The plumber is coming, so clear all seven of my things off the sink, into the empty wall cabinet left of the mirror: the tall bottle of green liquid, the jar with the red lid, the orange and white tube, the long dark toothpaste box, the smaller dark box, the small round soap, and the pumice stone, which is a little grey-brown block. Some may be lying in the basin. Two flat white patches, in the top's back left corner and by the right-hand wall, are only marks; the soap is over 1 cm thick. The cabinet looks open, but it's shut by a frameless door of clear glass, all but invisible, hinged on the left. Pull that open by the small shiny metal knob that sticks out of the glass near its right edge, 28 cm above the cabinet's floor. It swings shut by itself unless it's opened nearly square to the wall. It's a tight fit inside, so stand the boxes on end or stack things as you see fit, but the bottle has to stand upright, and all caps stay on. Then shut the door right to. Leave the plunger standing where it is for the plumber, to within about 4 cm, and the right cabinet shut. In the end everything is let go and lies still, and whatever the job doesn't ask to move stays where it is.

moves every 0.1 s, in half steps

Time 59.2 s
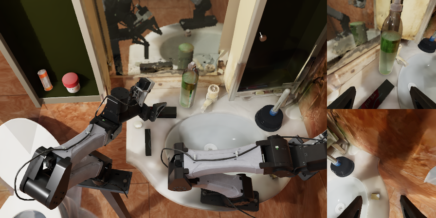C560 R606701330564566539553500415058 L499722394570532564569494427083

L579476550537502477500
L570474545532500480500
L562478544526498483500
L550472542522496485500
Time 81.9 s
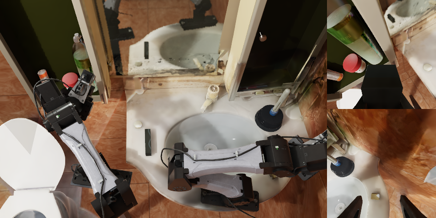C560 R606701330564566539553500415058 L437702382510562578588531464033

L407416562567464475500
L406412565569468475500
L401408563572470477500
L404422555567474475500
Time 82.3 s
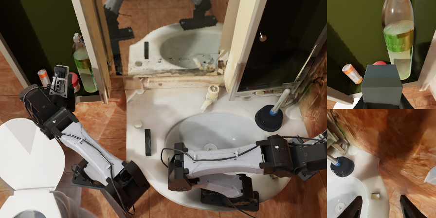C560 R606701330564566539553500415058 L418697392494536593598522498033

L407432544563474476500
L417442529556478481500
L426446518549478488500
L450454521537488493500
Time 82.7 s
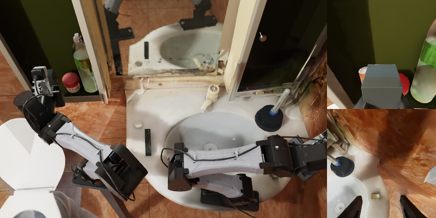C560 R606701330564566539553500415058 L406698397484521597599506515033

L471464526528494494500
L484460520520498501500
L489460511515498504500
L490462503513498506500
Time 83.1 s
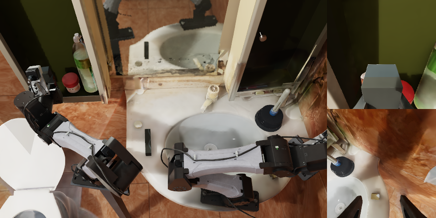C560 R606701330564566539553500415058 L403697400484514598599500517033

L492466501509498507500
L492472501507498507500
L494476501507498505500
L494476501507498505500
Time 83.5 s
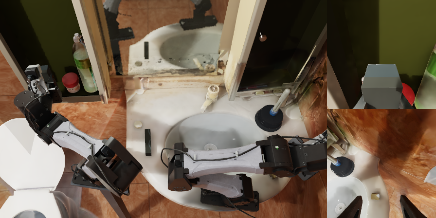C560 R606701330564566539553500415058 L402695400483512598599501517033

L494480501504498503500
L496486499
L496488501
L498490500
L498490500
L498490500
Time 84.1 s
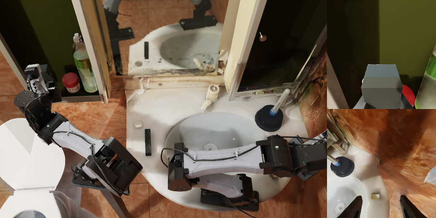C560 R606701330564566539553500415058 L402694400483510598599501517033

L500490500
L500492500
hold
hold
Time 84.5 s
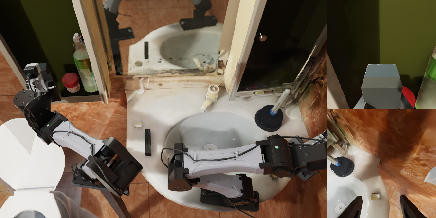C560 R606701330564566539553500415058 L402693401483509598599502517033

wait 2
L490498517502494504500
L480494535505488507500
L477500557505488507500
L481504569505490505500
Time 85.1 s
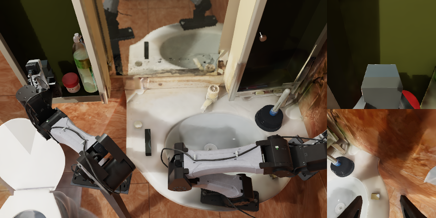C560 R606701330564566539553500415058 L401695407482511598598502518033

L483506573505494505500
L487504572507496505500
L489504556507496505500
L491504541507496505500
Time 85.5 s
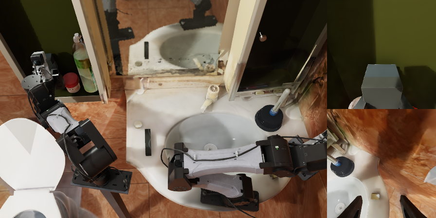C560 R606701330564566539553500415058 L400700417483513598598501517033

L492504519507496507500
L493506509507496505500
L496512502504498503500
L500522498
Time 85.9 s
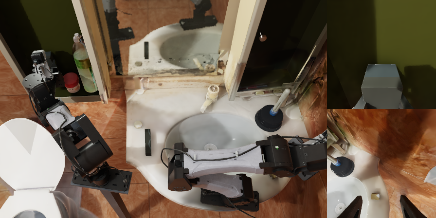C560 R606701330564566539553500415058 L399700419481510598598503519033

L502526498
L503526496
L503526496
L503526496
L503526496
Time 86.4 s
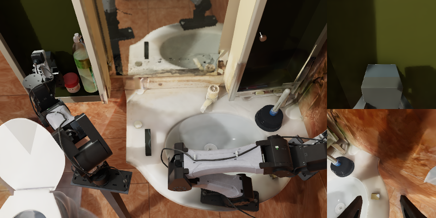C560 R606701330564566539553500415058 L399700419481509598598504519033

L503526496
L501524496
L502516498
L500506500
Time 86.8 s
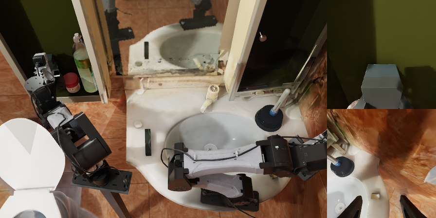C560 R606701330564566539553500415058 L399703419481510598598503519033

hold
hold
hold
hold
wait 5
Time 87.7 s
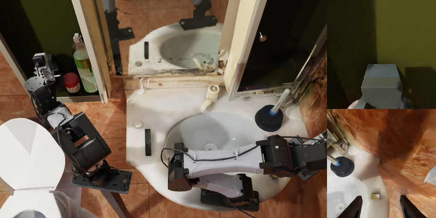C560 R606701330564566539553500415058 L399703419481510598598503519033

L502502500498500498514
L502502500498500498512
L502502500500500498509
hold
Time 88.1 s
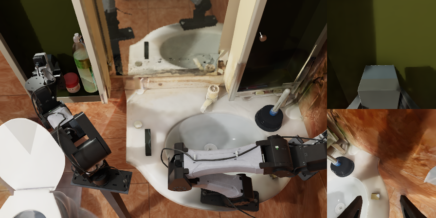C560 R606701330564566539553500415058 L399703419481510598598503519044

hold
hold
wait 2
L506502483498502500500
L514502468498506498500
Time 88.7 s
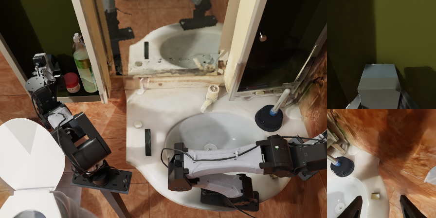C560 R606701330564566539553500415058 L400704418481510598598502519044

L519500447498508498500
L524494434498512500500
L522498421496510501500
L523504414494510501500
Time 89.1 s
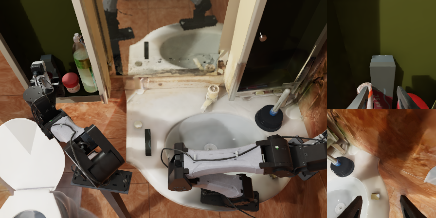C560 R606701330564566539553500415058 L400701410480508598598503520044

L530518421486512504500
L538528433480514505500
L565548455471526508500
L587566471463536509500
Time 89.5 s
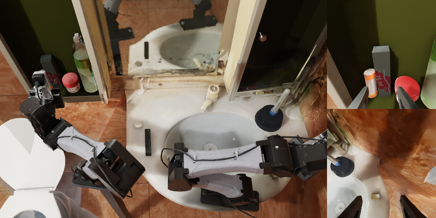C560 R606701330564566539553500415058 L404702398481512597598511518044

L611584471453548510500
L625590466449556511500
L637586452449560511500
L641580439451562510500
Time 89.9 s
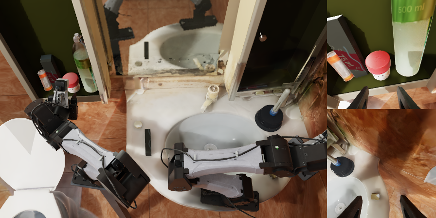C560 R606701330564566539553500415058 L417714394498532595598517497044

L642580429454562506506
L643582423454564500506
L637578434460562499505
L628570445464562499500
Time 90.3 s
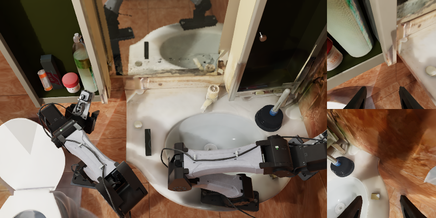C560 R606701330564566539553500415058 L439729384525555580590516460051

L618568462470560502500
L612578475472558500500
L606584480473552497500
L595582490475544495500
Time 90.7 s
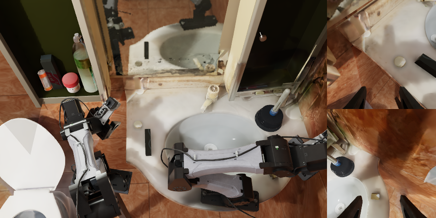C560 R606701330564566539553500415058 L457739380547564561572512432051

L573564490481530496500
L558548493485520496500
L530524498494508497500
L512508500497502494500
